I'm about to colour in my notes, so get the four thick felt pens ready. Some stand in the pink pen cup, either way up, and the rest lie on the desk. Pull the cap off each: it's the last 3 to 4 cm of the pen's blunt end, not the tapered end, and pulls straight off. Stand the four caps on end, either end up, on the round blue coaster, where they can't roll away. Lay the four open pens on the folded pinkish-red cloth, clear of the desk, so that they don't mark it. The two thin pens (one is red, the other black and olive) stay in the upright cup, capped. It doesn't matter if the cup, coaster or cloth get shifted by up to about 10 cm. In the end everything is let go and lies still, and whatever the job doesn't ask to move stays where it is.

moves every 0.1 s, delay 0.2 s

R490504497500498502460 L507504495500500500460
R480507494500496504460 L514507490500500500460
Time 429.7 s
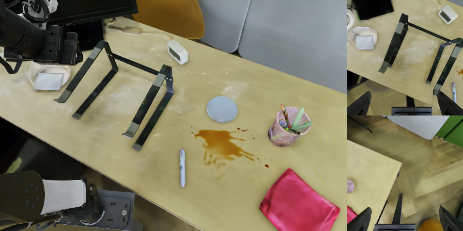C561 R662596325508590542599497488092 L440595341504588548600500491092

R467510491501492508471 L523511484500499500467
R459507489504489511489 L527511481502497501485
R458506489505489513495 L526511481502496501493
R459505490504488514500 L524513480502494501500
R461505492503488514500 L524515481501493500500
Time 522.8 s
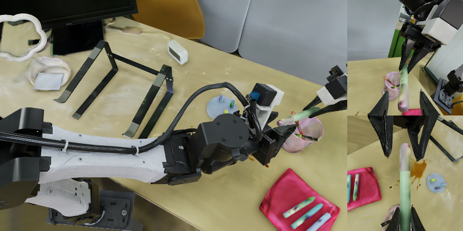C561 R574617317434574487465485592014 L558610308587513547549468419041

hold
hold
L500499500500500499460
L500499500500500499460
L500499499500500499483
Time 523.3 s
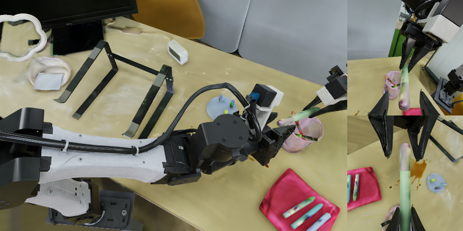C561 R574617317434574487465485592014 L558610308587514547549468419017

L500499500500500499486
L500499500500500499486
L500499500500500500486
R503501501 L499498499
R506502503 L498498499
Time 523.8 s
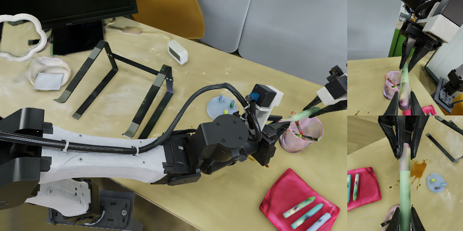C561 R574617317434574487465484592014 L558610308587514547549468419014

R509503504 L496497498
R512504507 L494497498
R516505509 L492497498
R520507512 L490497498
R524508515 L488498498
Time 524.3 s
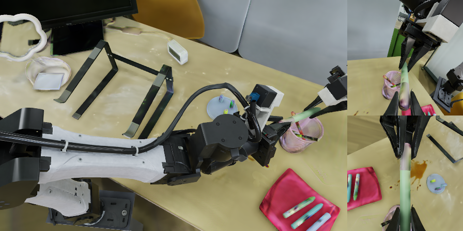C561 R575617316434573486463485592014 L559610307588513546547468418014

R527510517503503497490 L486498498
R526511518504503496490 L486499500
R515508510502500498490 L491497500
R509507504 L494493499
R510507506 L493492498
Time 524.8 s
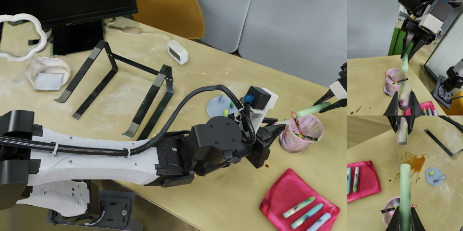C561 R582618320434574488465483592014 L556611306588515546548468418014

R508507506 L494491498
R507507506 L495491498
R507506505 L495492497
R508507506 L495492497
R506506505 L495492497
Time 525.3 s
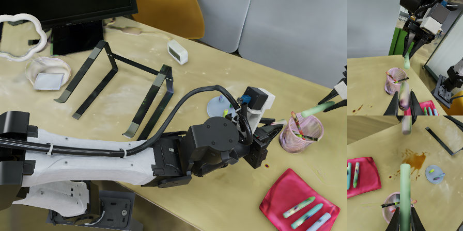C561 R585619321435575488464483592014 L554611306587515546549468419014

R503505504 L496493498
R501504502 L497493499
R501504502 L497493499
R501503502 L497493499
R500502501 L498493499
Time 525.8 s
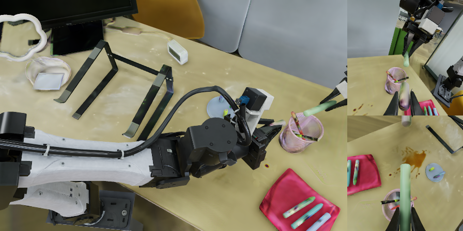C561 R586620322435575488464483592014 L553610306587515547549468419014

L499496500
hold
hold
hold
R497501493 L496507509498500504490
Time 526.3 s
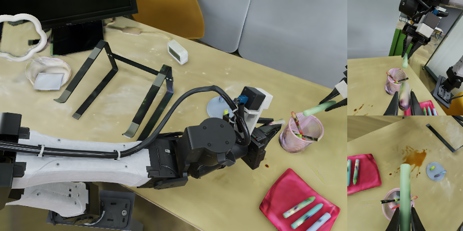C561 R586620323435575488464484592014 L553609305587514547549468419014

R496503487 L492516519496500508490
R494507476500499498490 L490521527493501512490
R493508466499499497490 L490521532492502513490
R494505469500499497490 L497507522494503508490
R495510468500499496490 L501501520494504507490
R494518464500499494490 L500508522492504512490
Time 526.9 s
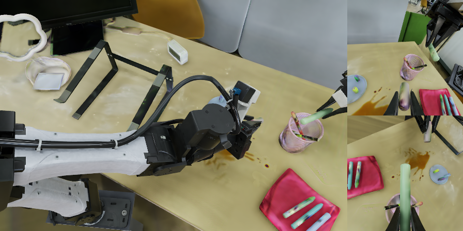C561 R584622316435575487462484591014 L546621315580536548558472424014

R493525458499498492490 L498516527491503516490
R495527458499498491490 L499517527491504517490
R497531462499498490490 L499516526491505517490
R498534464500499490490 L500514527492505516490
R499537467500499490490 L500515527492505516490
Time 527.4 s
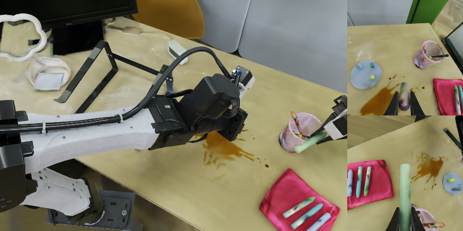C561 R579630303439578483456485588014 L542629324566563540565477428014

R500539469501499490490 L499516528492504516490
R501541472501499490490 L499518529492504517490
R502542473501499490490 L498518530492504517490
R504542476501500491490 L498520531492504517490
R504543479501500492490 L497522532492504517490
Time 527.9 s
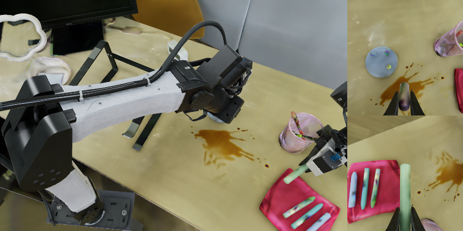C561 R576645290447583481449487585014 L537639335542587527571488430014

R506540483500501492490 L496525534491503517490
R507537485499501492490 L494528536491503517490
R508527489499502493490 L497520528495503510490
R508522491499502494490 L498523524497502508490
R507518493500501496490 L498524520496502509490
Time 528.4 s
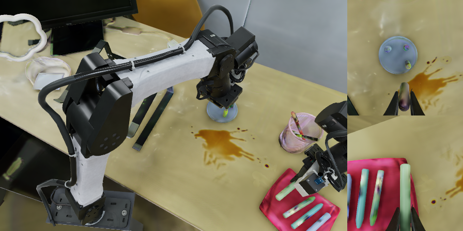C561 R575656286451585481448489584014 L534648344521597514572495430014

R507519492499501496490 L497527521496502510490
R508517492499501495490 L495526519497501508490
R508516492499501495490 L496522515499501505490
R507514493500500496490 L499518512
R508515492500500496490 L500517511
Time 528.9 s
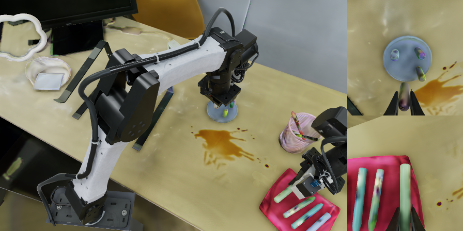C561 R575658286450585481448489585014 L533656347510599509571499429014

R507514492500500496490 L500519510500500501490
R508513492500500496490 L498519508
R507513493500500496490 L497521507
R507514493500501495490 L497521506
R507514493500501495490 L496521505
